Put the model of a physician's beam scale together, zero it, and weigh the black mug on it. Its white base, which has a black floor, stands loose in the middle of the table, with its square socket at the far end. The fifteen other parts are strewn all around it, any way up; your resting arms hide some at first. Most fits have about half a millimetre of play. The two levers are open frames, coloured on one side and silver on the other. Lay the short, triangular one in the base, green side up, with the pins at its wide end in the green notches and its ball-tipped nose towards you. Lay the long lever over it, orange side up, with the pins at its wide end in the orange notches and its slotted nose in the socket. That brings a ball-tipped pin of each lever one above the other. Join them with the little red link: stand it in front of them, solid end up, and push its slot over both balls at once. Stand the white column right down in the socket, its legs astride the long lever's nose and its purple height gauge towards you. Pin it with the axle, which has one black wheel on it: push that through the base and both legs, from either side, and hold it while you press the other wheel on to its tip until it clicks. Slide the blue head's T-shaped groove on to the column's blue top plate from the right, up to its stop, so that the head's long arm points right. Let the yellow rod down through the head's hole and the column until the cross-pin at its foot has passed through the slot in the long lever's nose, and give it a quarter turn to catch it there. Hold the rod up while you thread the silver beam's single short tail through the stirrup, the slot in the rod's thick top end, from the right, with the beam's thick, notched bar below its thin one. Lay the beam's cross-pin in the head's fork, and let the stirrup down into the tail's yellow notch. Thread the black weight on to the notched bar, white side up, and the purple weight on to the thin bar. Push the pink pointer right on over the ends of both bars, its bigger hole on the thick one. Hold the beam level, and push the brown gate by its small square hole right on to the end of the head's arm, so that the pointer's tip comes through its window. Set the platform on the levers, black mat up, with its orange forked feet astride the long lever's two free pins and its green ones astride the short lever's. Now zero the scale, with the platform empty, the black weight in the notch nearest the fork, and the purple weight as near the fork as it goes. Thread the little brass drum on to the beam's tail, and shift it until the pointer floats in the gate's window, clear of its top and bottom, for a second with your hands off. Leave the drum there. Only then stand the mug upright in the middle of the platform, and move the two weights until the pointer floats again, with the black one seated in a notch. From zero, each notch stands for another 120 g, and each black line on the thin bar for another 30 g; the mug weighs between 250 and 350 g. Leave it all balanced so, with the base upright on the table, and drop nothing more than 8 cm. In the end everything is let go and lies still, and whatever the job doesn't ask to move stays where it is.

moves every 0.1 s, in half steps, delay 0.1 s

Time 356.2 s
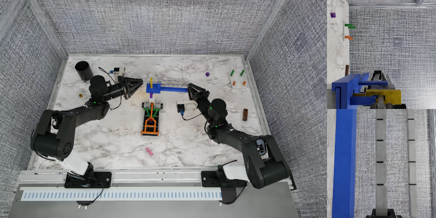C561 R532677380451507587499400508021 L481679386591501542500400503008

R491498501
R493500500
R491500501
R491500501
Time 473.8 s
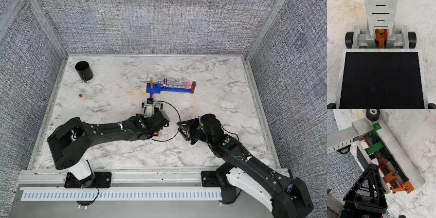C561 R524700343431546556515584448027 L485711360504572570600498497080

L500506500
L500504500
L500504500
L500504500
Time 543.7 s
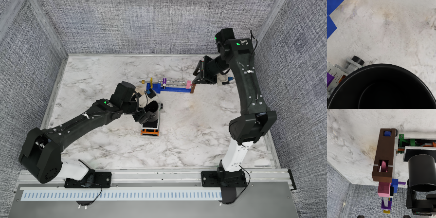C561 R539662380449582524483517403035 L489693365564569533547498412077

L497540495494502506490
L500536496496502505490
L500534496496502505490
L498532494496500505490
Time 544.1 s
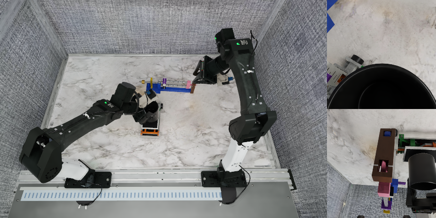C561 R539662380449582524483517403035 L488694365564569533548498412077

L498532494496500505490
L497532495496500505490
L497532495496502505490
L497528495496502505490
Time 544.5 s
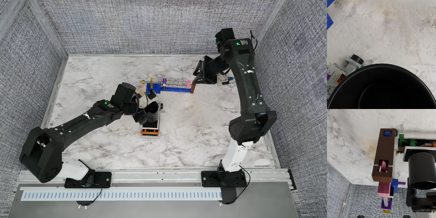C561 R539662380449582524483517403035 L488695365564569533548498412077

L500518496
L501506497
L499506498
L499504498
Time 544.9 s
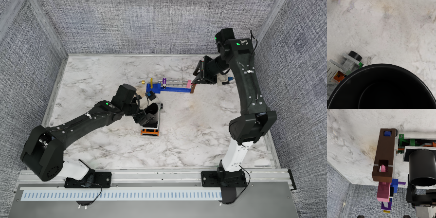C561 R539662380449582524483517403035 L488697365563570532547497412077

L499504498
L499506498
L499504498
L499504498
L499504498
L499504498
L499504498
L499504498
L499504498
L499504498
L499504498
L499504498
L499504498
L500500500
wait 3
L500500500500500500516
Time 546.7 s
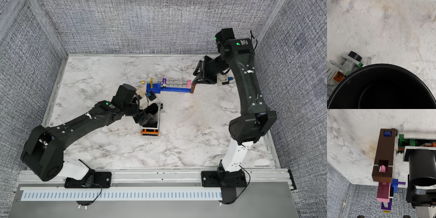C561 R539662380449582524483517403035 L488697365564570532547498412077

L500500500500500500516
L500500500500500500515
hold
L500494500
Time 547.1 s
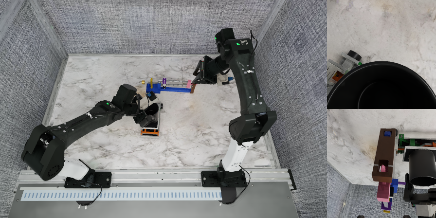C561 R539662380449582524483517403035 L488698365563571531547497412092

L500494500
L500494500
L500494500
L498494501
L500494500
L500494500
L500494500
L500494500
L500494500
L500496500
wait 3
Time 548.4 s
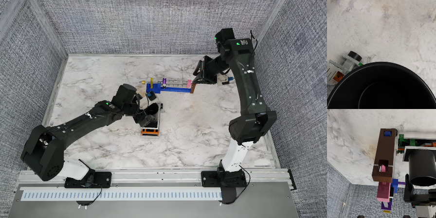C561 R539662380449582524483517403035 L488697365563570532547498412092

hold
L493490493497500502500
L484482486495502503500
L476460485495500503500
L470448483
L467432497500488500500
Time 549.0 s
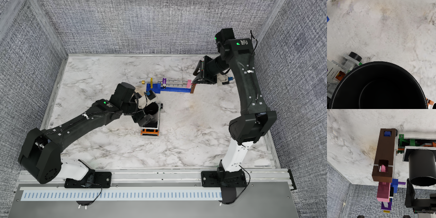C561 R539662380449582524483517403035 L487692364564570532546498411092

L468424509503480498500
L483440514508468495500
L493458519511456491500
L506478520512448490500
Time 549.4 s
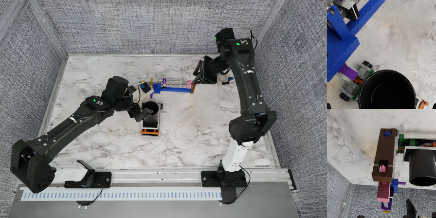C561 R539662380449582524483517403035 L484678364564565541553502415092

L516488521513446487500
L514494529515440486500
L510492534517438482500
L509488537520436480490
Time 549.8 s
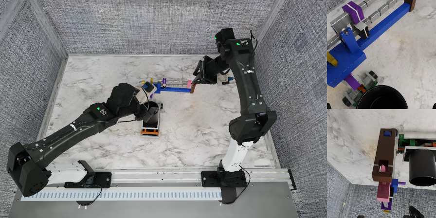C561 R539662380449582524483517403035 L489673363558557558568505427092

L509490537522436479490
L509494537522434479470
L509504537520434480475
L506512534519434481463
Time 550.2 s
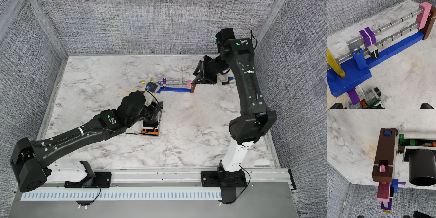C561 R539662380449582524483517403035 L493670364548544576584504445065

L502512532520434480475
L502510529520436480473
L506502527522436479485
L510498527522444479492
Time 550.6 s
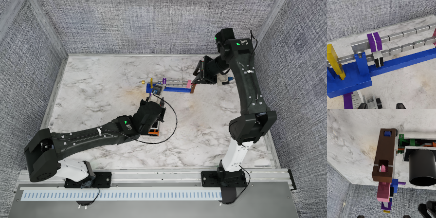C561 R539662380449582524483517403035 L497673365530535589595502468023

L512494523520454483500
L507498519516462485500
L501502513512470490500
L497508514507478493500
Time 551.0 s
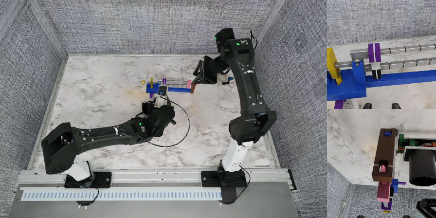C561 R539662380449582524483517403035 L501672367516526595599497485019

L494512516505482497500
L494516520503486498500
L495518522503488501500
L494522523501488502500
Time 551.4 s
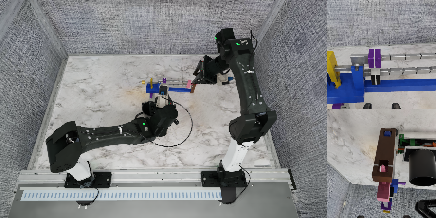C561 R539662380449582524483517403035 L502672368513523597599494489019

L492520522502488503500
L490518518502488503500
L490518514500490504500
L489518512500490504500
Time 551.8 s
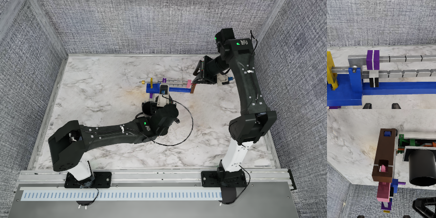C561 R539662380449582524483517403035 L502672369512522597599493490019

L489518512500490504500
L489518512500490504500
L490516511500492504500
L493510507499494503500
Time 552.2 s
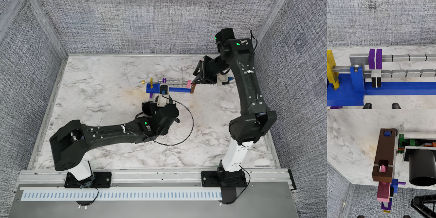C561 R539662380449582524483517403035 L501674370509522597600494492019

L497502502
hold
hold
L499504498
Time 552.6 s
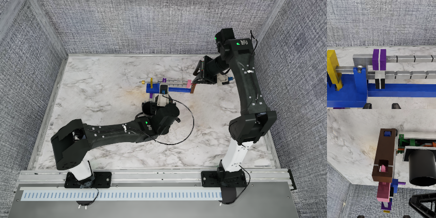C561 R539662380449582524483517403035 L501674370507522597600495494019

L499506498
L499506498
L499504498
L499504498
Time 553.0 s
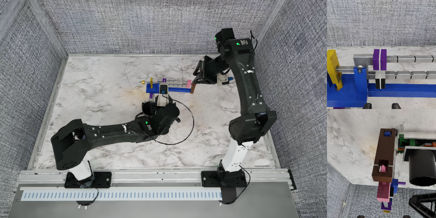C561 R539662380449582524483517403035 L501674370507522597600495494019

L500504500
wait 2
L503504508
L505504518501502497500
L505508526
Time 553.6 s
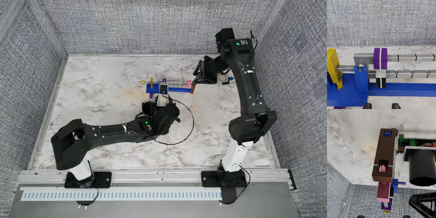C561 R539662380449582524483517403035 L500674371506522597600495494019

L506506527
L507500522
L509496513
L510492505
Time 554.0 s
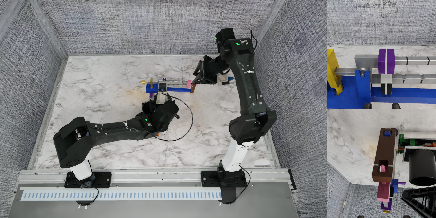C561 R539662380449582524483517403035 L499676374505523597600495496019

L511494502
L508494502
L509496506
L509496511
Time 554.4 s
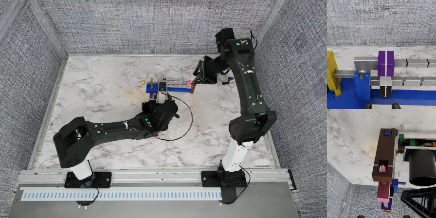C561 R539662380449582524483517403035 L500676375506523597600494495019

L508498512
L507496510
L507492507
L509490506
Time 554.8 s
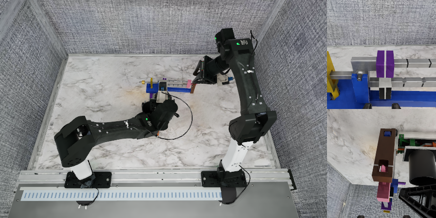C561 R539662380449582524483517403035 L500677376507523597600495495019

L507490507
L507492507
L507492507
L507492507
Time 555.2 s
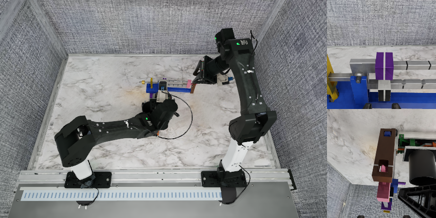C561 R539662380449582524483517403035 L500677376507523597600495494019

L507492507
L506492506
L506492506
L506492506
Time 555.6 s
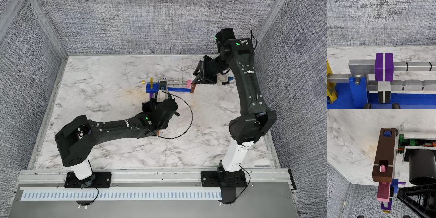C561 R539662380449582524483517403035 L500677377507523597600495494019

L506492506
L505492504
L504494502
hold
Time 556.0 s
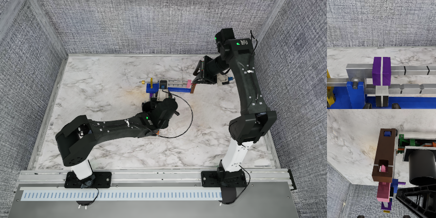C561 R539662380449582524483517403035 L501676378508522597600494494019

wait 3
L498502501
L499502503
hold
L501502502
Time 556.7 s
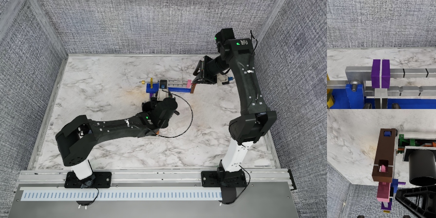C561 R539662380449582524483517403035 L501676378508522597600494494019

L501502502
L500500504
L500500504
L500500504
L500500504
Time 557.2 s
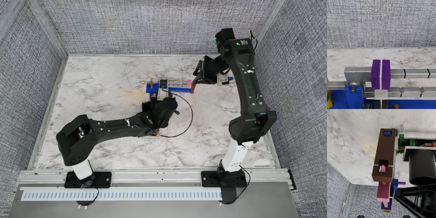C561 R539662380449582524483517403035 L501676378508522597600494494019

hold
hold
L499500503
L500500504
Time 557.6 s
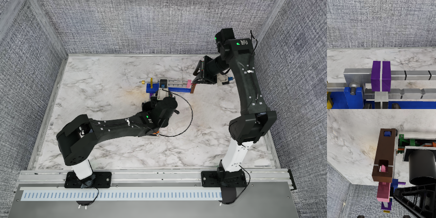C561 R539662380449582524483517403035 L501676379508522597600494493019

L500502504
L500502504
L500502504
L500500504
L500500504
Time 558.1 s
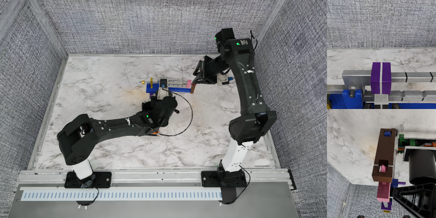C561 R539662380449582524483517403035 L501677380508522597600494494019

L500500504500498500500
L500502504
hold
hold
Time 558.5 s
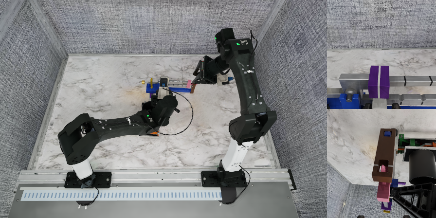C561 R539662380449582524483517403035 L501677380508522597600494494019

hold
hold
L498500501498498501495
L498500501498498501495
L497502499498500501495
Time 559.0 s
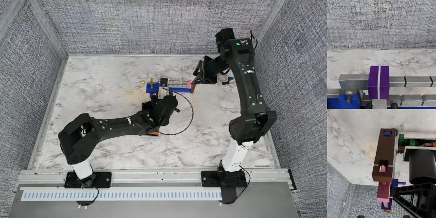C561 R539662380449582524483517403035 L502677381507522597600494494016

L497504499498500501495
L498504497498500501495
L499506498498500501495
L499504498498500501495
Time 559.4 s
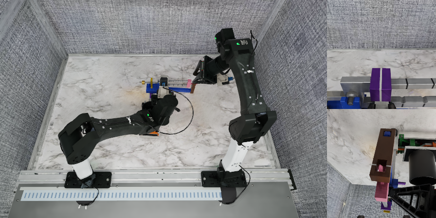C561 R539662380449582524483517403035 L501676381507522597600494494012

L499504498498500501495
L499504498498500501508
L499504498
L499504498
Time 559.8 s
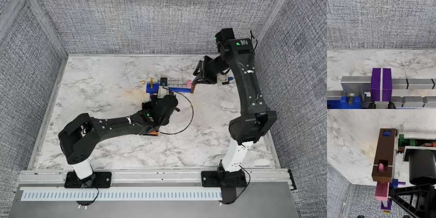C561 R539662380449582524483517403035 L501676381507522597600494495012

L501504497
hold
hold
hold
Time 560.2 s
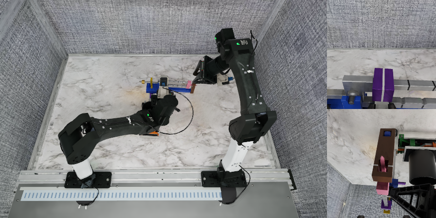C561 R539662380449582524483517403035 L501677381506522597600494495012

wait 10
L500500500
L500498500
hold
L500496500
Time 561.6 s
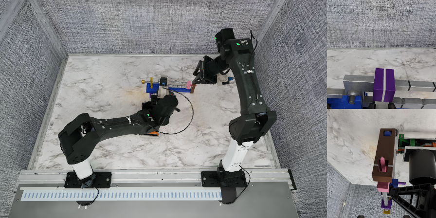C561 R539662380449582524483517403035 L501677381506523597600494495012

L500496500
L498494501
L500494500
L500494500
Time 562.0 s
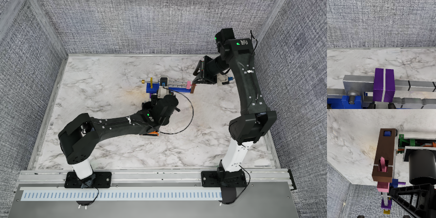C561 R539662380449582524483517403035 L501677381506523597600495495012

L499494498
L499494498
L499494498
L499494498
L500494500
L500494500
L500494500
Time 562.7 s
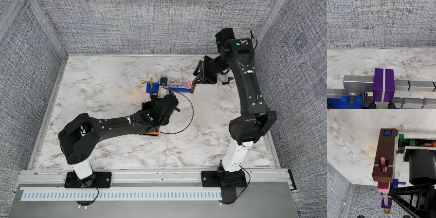C561 R539662380449582524483517403035 L501677381506523597600495495012

L500494500
L500496500
L500496500
L500496500
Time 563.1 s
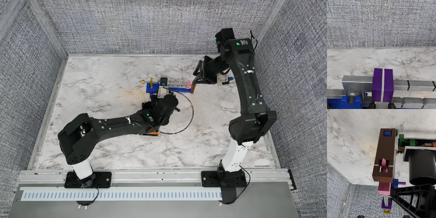C561 R539662380449582524483517403035 L501677381507523597600495494012

L500496500
hold
hold
hold
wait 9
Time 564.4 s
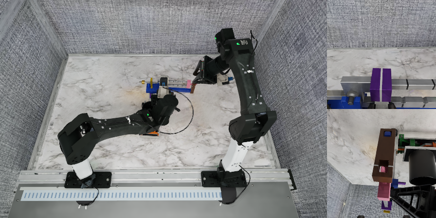C561 R539662380449582524483517403035 L501676381507523597600494494012

hold
hold
hold
hold
hold
L498498501
L498496501
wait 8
L500496500
L502496499
L503496501
L504496500
L504496500
L506496501
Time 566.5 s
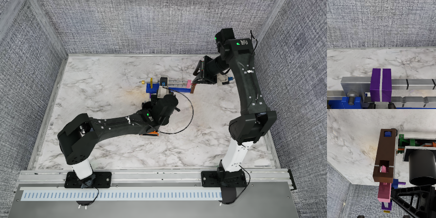C561 R539662380449582524483517403035 L501676381507523597600495494012

L504496502
L504496502
L506496501
L507496503
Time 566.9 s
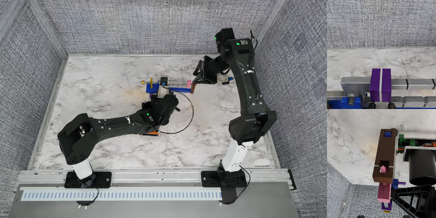C561 R539662380449582524483517403035 L501676381507524597600495494012

L507496503
L508498502
L508500502
L508500502
